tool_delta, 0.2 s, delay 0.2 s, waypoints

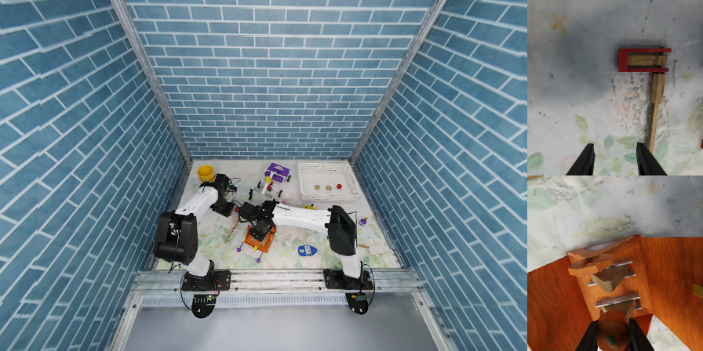R -7 788 316, -11 99 9, 64 0 77, 29. L -181 784 424, 6 99 13, 91 0 -42, 38. Camera 864, 1 76 65, 100 -1 0

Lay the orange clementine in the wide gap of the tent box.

R502503521499499501490 L501500499501500500501
